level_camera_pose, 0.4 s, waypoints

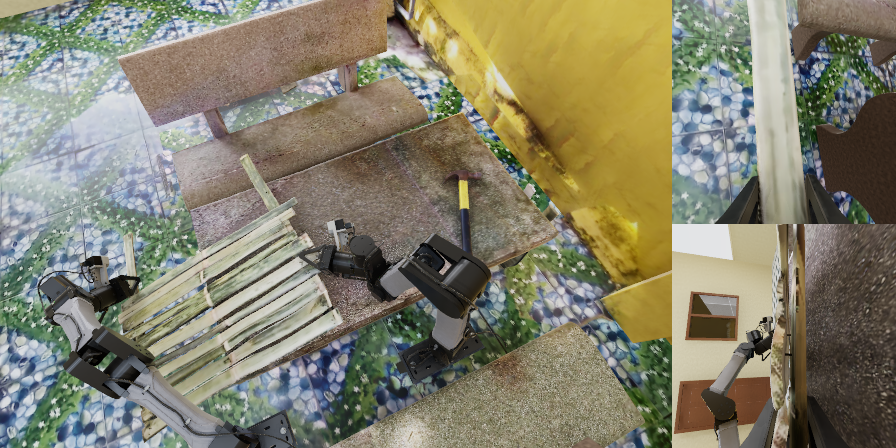R -81 848 331, -94 23 27, 27 96 10, 22. L -623 1006 307, 16 76 62, 88 -40 26, 34. Camera 927, 0 89 45, 100 0 0
R480712333406523527527596510022 L344751327516576562588460526034

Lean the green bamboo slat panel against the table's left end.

R479713335407524530528596509000 L343754323516578561591465521000
